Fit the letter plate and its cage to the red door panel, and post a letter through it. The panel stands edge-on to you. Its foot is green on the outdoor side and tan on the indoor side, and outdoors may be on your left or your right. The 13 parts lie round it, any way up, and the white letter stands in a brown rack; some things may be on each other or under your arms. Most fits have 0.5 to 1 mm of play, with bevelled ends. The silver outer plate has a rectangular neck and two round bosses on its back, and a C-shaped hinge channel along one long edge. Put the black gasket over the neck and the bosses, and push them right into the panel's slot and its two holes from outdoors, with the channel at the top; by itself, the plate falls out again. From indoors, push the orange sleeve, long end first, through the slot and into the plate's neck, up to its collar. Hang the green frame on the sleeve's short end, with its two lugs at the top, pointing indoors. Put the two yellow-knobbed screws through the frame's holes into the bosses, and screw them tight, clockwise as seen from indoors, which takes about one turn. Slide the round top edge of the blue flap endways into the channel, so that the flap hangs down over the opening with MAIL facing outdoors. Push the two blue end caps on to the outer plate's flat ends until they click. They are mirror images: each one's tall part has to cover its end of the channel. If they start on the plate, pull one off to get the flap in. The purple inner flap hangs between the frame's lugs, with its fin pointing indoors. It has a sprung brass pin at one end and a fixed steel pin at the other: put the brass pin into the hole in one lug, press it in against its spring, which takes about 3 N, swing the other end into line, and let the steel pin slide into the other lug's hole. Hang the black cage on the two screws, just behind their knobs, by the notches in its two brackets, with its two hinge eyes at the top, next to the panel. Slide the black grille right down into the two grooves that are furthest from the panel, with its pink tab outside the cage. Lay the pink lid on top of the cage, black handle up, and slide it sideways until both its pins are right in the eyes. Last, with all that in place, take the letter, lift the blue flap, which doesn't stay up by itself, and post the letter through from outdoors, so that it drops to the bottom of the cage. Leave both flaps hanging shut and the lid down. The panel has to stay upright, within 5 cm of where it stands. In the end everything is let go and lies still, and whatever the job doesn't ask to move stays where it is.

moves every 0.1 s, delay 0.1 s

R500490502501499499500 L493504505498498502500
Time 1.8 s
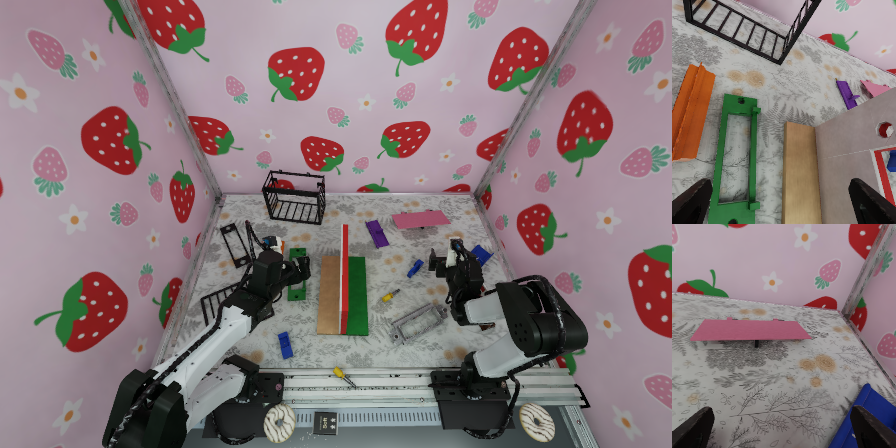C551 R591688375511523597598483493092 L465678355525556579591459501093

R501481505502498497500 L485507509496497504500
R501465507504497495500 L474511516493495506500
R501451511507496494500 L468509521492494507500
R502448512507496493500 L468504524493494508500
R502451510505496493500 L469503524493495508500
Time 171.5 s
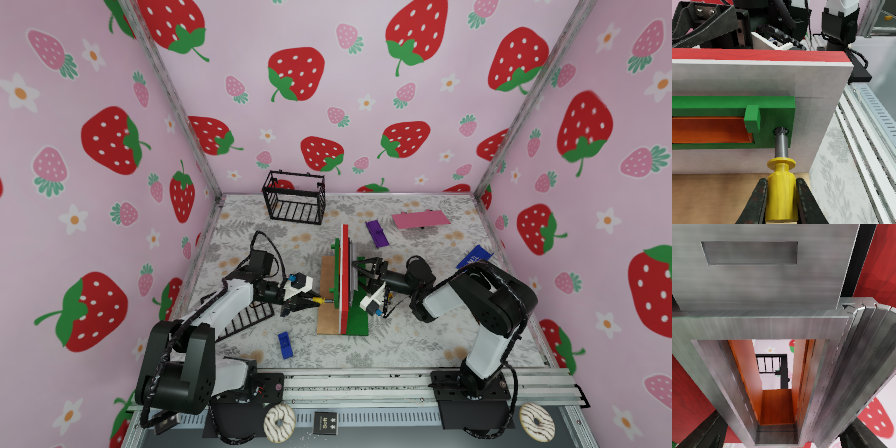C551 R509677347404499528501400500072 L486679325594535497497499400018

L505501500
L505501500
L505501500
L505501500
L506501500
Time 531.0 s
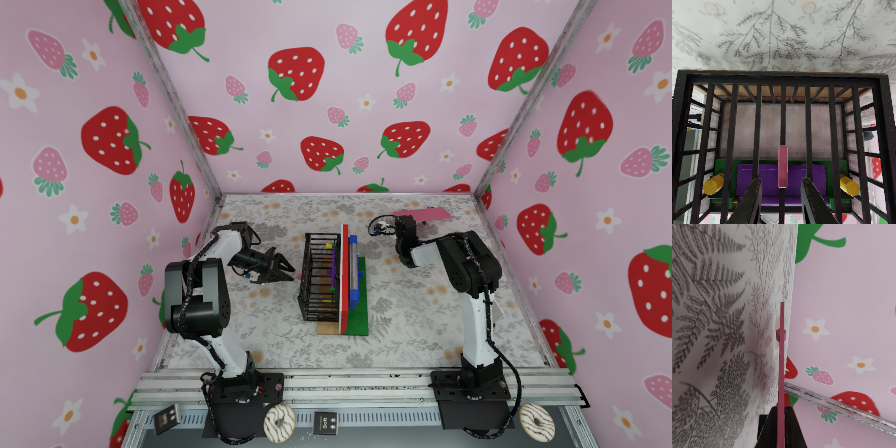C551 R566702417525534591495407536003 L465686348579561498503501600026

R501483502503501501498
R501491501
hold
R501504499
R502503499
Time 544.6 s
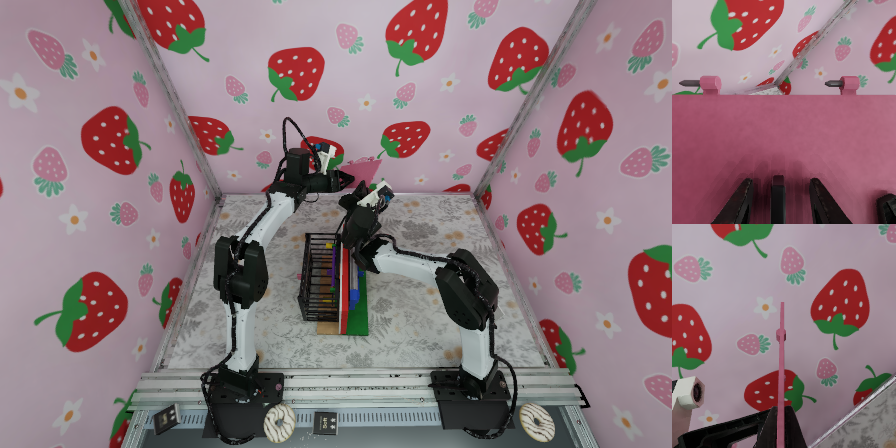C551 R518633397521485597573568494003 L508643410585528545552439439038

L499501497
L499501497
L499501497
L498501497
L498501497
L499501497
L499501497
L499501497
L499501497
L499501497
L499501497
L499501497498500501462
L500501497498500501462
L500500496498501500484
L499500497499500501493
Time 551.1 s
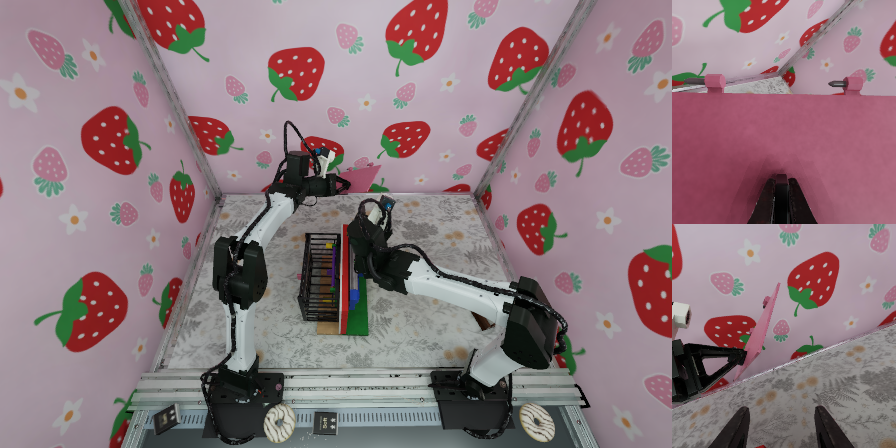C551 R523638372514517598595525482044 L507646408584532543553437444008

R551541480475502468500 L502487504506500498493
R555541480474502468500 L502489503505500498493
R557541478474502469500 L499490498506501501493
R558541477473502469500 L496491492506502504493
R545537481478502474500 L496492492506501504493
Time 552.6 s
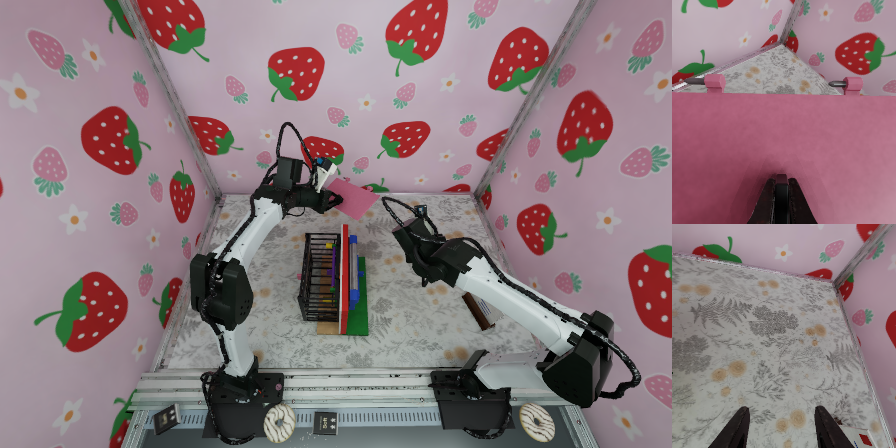C551 R562655360530559575594467488044 L500646389580548536556465425008

R546530469473499483500 L481511462506512516493
R542529472475500484500 L482512467504510514493
R543530469473500485500 L480514463504512514493
R543531466470499486500 L479514461504514514493
R539528468473499487500 L481514466503512512493
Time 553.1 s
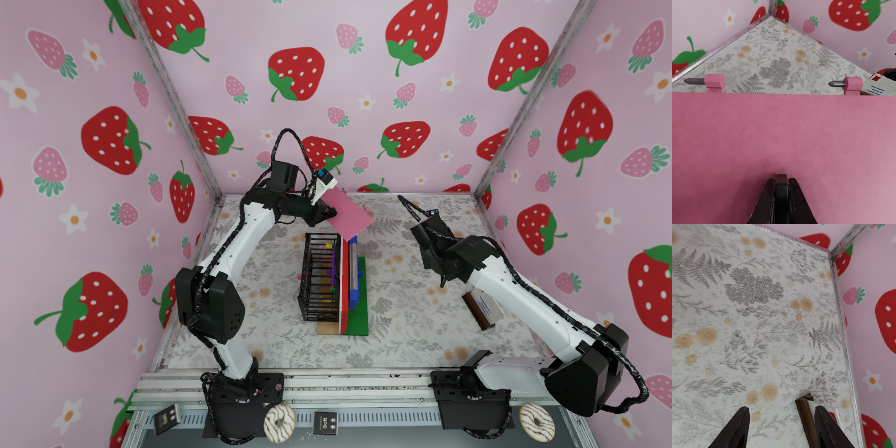C551 R574659356534570563591459496044 L495647377576558530549480415008

R539528465471498489500 L481513463502514512493
R539528462469497490500 L480513459502516513493
R536526465472498491500 L483513464501513511493
R535526462471498493500 L481514460501515511493
R534526460469497496500 L480514456501517512493
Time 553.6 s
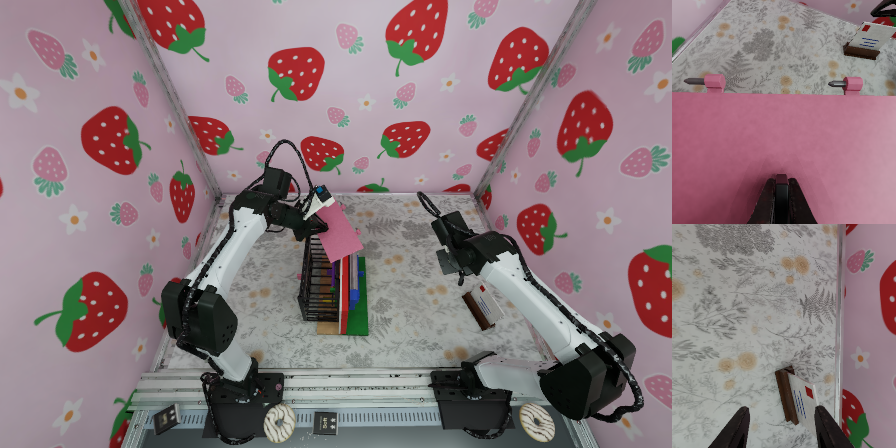C551 R585664350536581547590456506044 L490649365572566522536492407008

R531524462472498496500 L483513463499515510493
R529523461471496499500 L482513460499517509493
R528523459469495502500 L481513456499519509493
R525521463472496501500 L483513462497515508493
R524520463472495505500 L484511460497516507493
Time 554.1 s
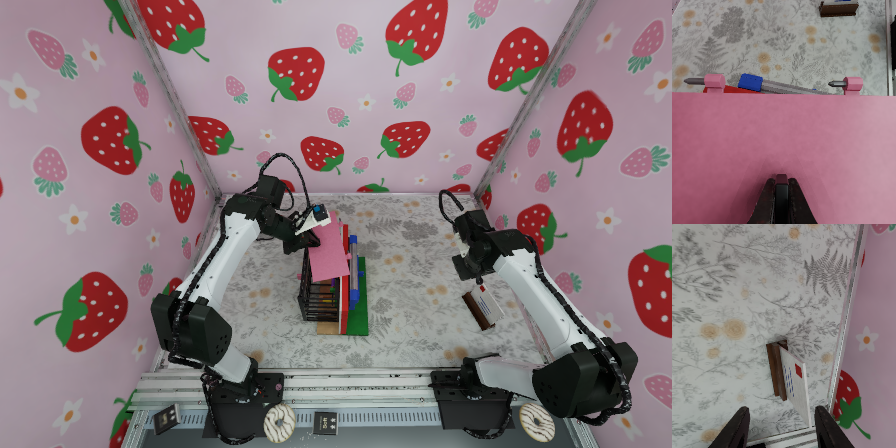C551 R596669344532590529592462514044 L484652353567573513517501402008

R523520464471494510500 L484510459497517507493
R530520464472494515500 L485518464495515506493
R530519465474493518500 L488522470495511504493
R516516469478492515500 L492520478494507503493
R509516473482491515500 L494519485494504502493
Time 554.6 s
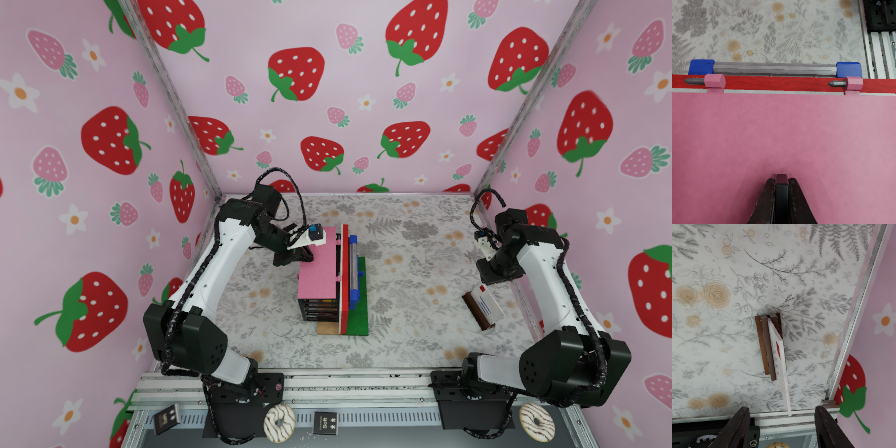C551 R609673339519597513596478518044 L480655343563577503500504400008

R505517475485491515500 L496515490495502501493
R508517474486493514500 L497515491495501500493
R506516475486495513500 L497513492495500500493
R499517478487494510500 L497508494496500500493
R494517480487495508500 L497505494495499500493
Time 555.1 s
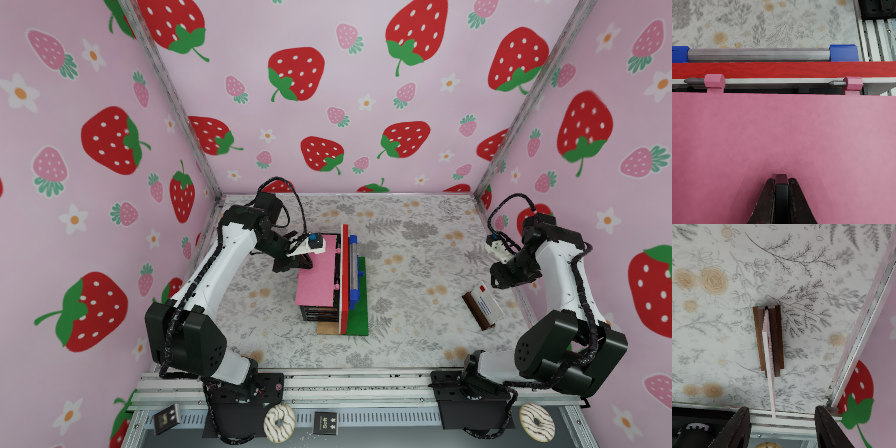C551 R615675337506599510597491524044 L480660342562578501497503400008

R492518480488496506500 L497504494495499500493
R492521478487498505500 L497504493495499500493
R492524477486499505500 L497504493495499500493
R493524476486499505500 L497504492495499500493
R493521476486499505500 L497505492494499500493
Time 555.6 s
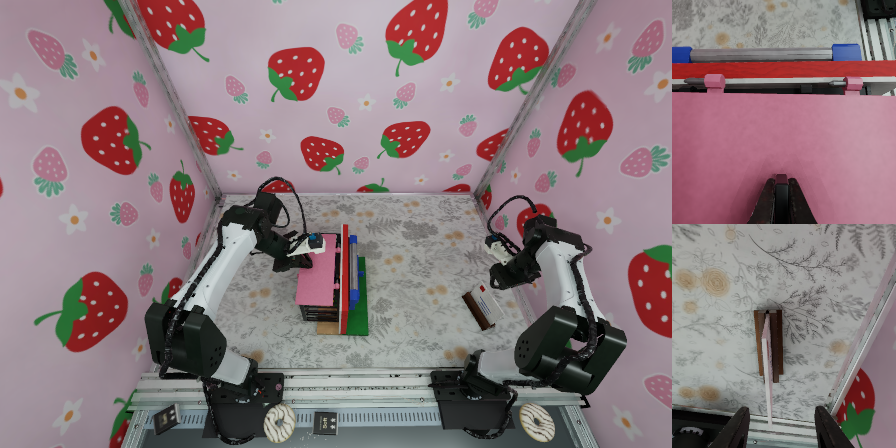C551 R616678338505599512596492527044 L480660342563578502497504400008

R493518476486499505500 L497505492494499500493
R492517475486500505500 L497505492494499500493
R492516475486500505500 L498505492494499500493
R492516474485500505500 L498505492494500500493
R492516474485500505500 L498505492494499500493
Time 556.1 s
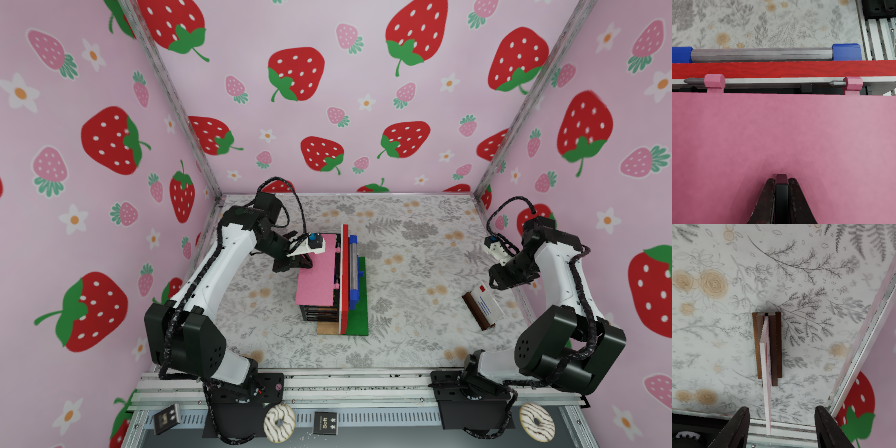C551 R616679339505599512596492528044 L480660342563578502497505400008

R492516474485500505500 L498505492494499500493
R492516474485500505500 L498505492494499500493
R492516474485500505500 L498505492494499500493
R492516474485500505500 L497504491494499500493
R492513475486500505500 L498503492494499500493
R494507479489500504500 L498503493494499500493
R496502484493500502500 L498503492494500500493
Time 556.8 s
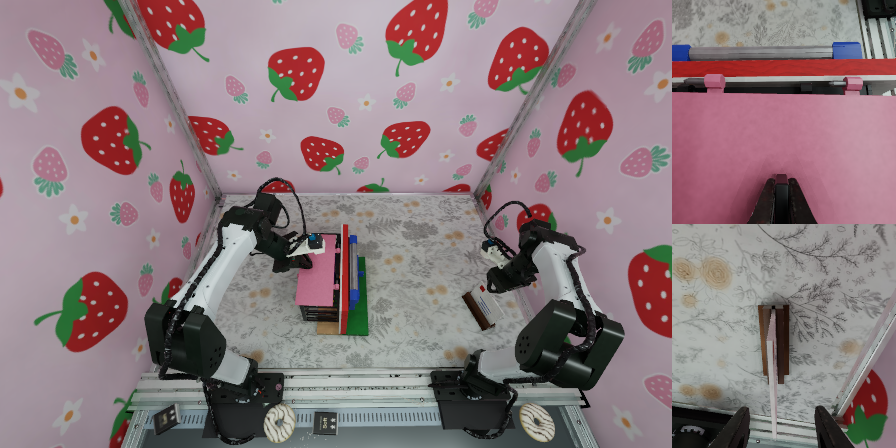C551 R615682336502600506596496528044 L480660342563578502497504400008

R497501487494500501500 L498502492494500500493
R497501488495500501500 L498503492494500500493
R497501488495500501500 L498502493495500500493
R497501488495500501500 L498502493495500500493
R498501488495500501500 L498502493495499500493
R498501488495500501500 L498502493495499500493
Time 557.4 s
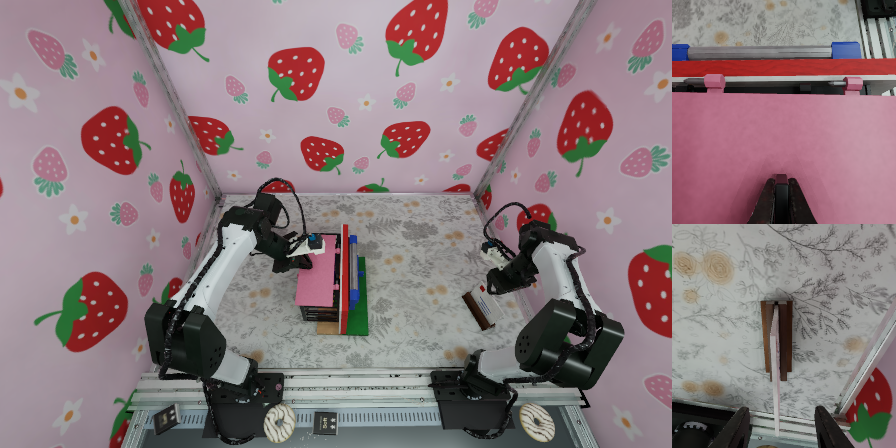C551 R615682335501600505596498528044 L479660342563578501497504400008

R498500490496500501500 L498502493495499500493
R498500491496500500500 L498502493495499500493
R498500492496500500500 L498502493495499500493
R498500492497500500500 L498502493495500500493
R499500492497500500500 L499502494496500500493
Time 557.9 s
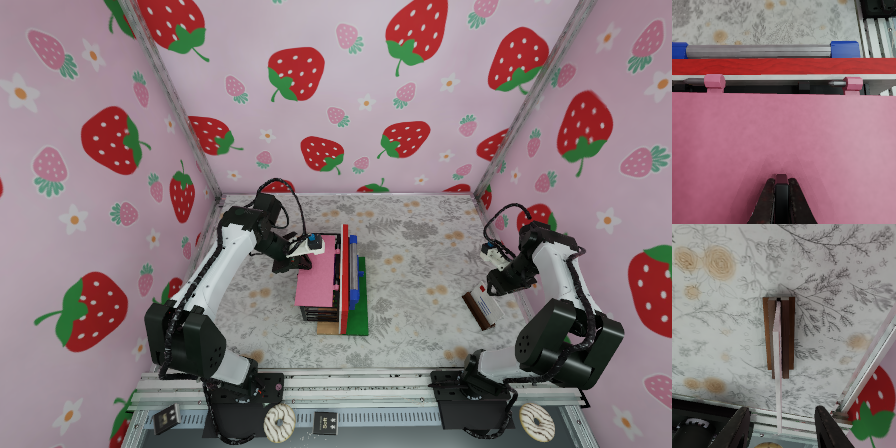C551 R614682334501600503596498528044 L479661341562578500497502400008

R499500493497500500500 L500502496497500500493
R499499493497500500500 L501501497
R499499493497500500500 L501501498
R499499493497500500500 L501501498
R499499493497500500500 L500504499
R499499493497500500500 L499506501498499499493
R499499494 L500508502
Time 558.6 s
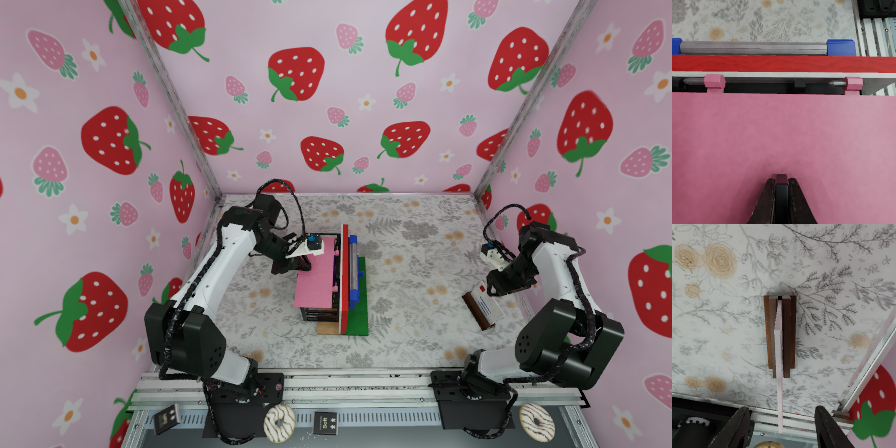C551 R614683334500600502596499528044 L479661341562578499498501400008

R500499496 L501508503
R500499498 L503507504
L504507504
L504506504
L504506504
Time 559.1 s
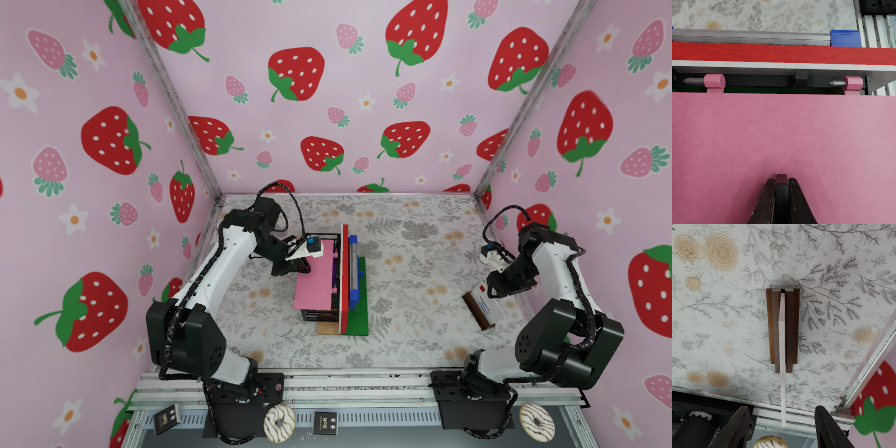C551 R614683332500600500596500528044 L478664341562579499498500400008

L504505504
L504504504
L504503505
L504504506500500500493
L504504505
L503504505
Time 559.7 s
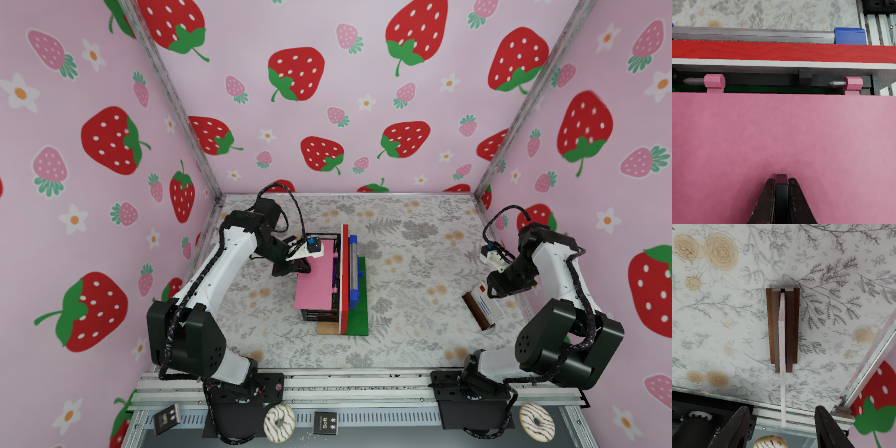C551 R614683332500600500596500528044 L478665341562578500499500400008

L503504505
L503504504
L503504504
L503504504
L503504504
L503504504
L503504504
L503504504
L502503504
L501503504
L500503503
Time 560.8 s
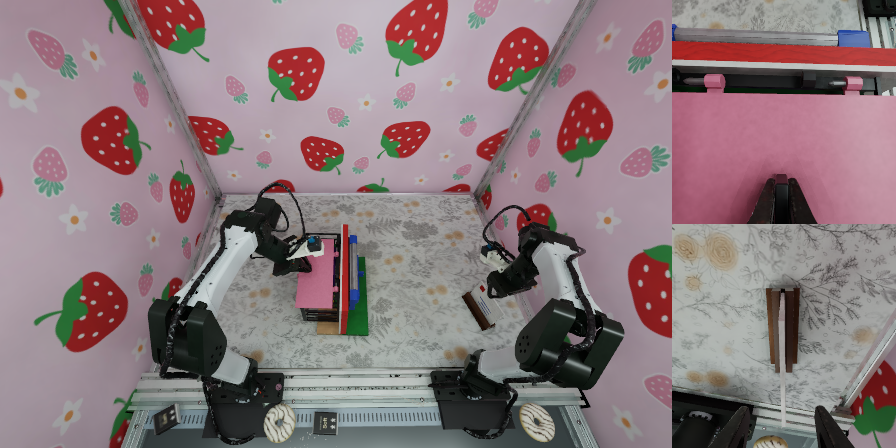C551 R614683332500600500596500528044 L479665342563578499499500400008

L500503503
L500502503
L500502503
L500503503
L500502503
L500502503
L500503503
L500502503
L500503503
L500503503
L500502503
L500502503
L502502503
L504502503501501500493
L504502505
L503502506
L502502508
L501502510
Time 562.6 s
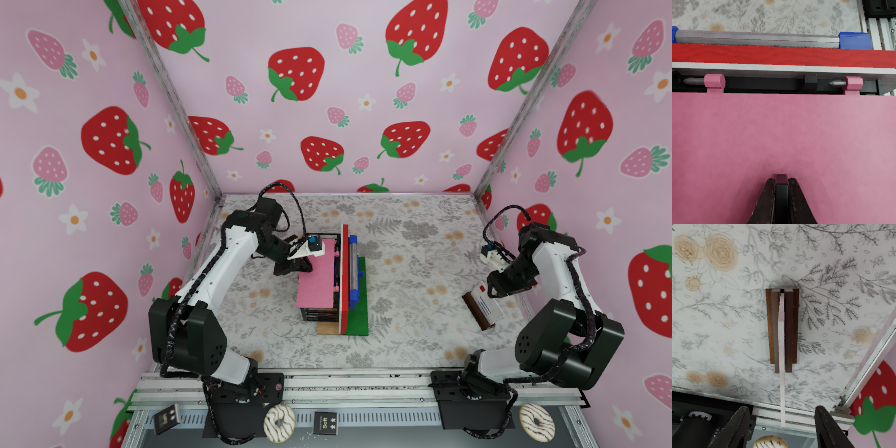C551 R614682332501600500596499528044 L479665342563578499499500400008

L501502510502500501493
L500502510
L500502509
L499502510
L499502511
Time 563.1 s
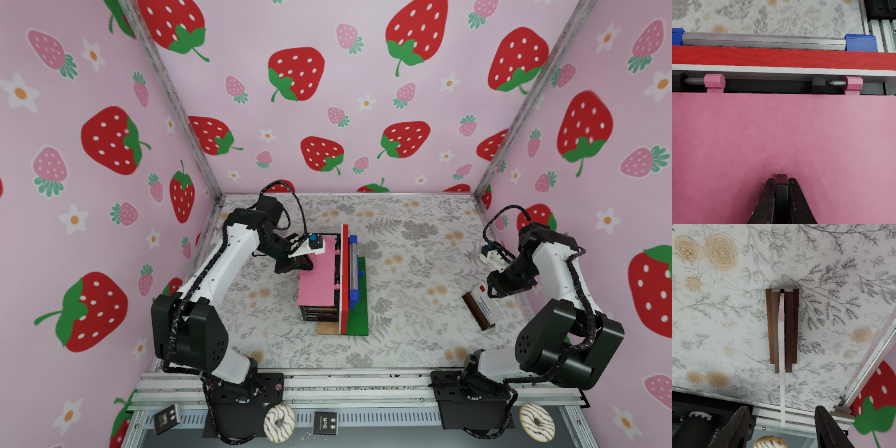C551 R614682332501600500596499528044 L480665344563577499499500400008

L499502511
L499502512503501501493
L499502512503501501493
L499501514503500501493
L499501516503500501493
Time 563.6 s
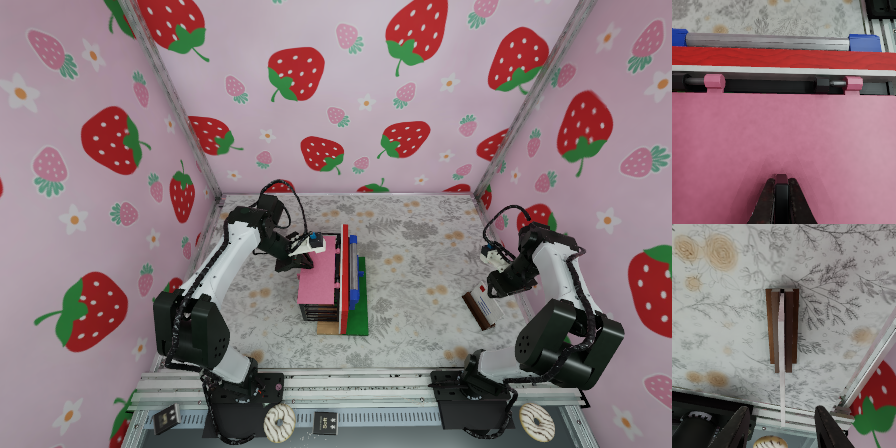C551 R614682332501600500596499528044 L480665345563578499499500400008

L499501517504500501493
L500501519504499500493
L500501521505499500493
L500501522505498500493
L499500520506499501493
